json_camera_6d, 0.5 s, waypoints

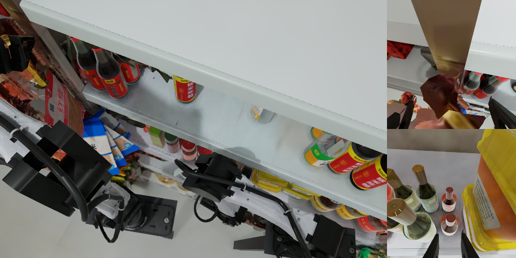R 179 172 1078, 37 -54 76, 91 36 -18, 24. L -379 -184 605, 13 -57 81, 98 17 -4, 92. Camera 1176, 0 -37 -93
{"right": {"position": [0.179, 0.172, 1.078], "rotation": [0.177, -0.760, -0.625, 0.913, 0.365, -0.184], "gripper": 0.024}, "left": {"position": [-0.379, -0.184, 0.605], "rotation": [0.114, -0.805, -0.582, 0.985, 0.169, -0.040], "gripper": 0.092}}

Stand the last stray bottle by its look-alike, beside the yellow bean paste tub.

{"right": {"position": [0.159, 0.189, 1.045], "rotation": [0.175, -0.767, -0.617, 0.941, 0.315, -0.125], "gripper": 0.024}, "left": {"position": [-0.379, -0.184, 0.604], "rotation": [0.115, -0.804, -0.583, 0.985, 0.169, -0.040], "gripper": 0.092}}
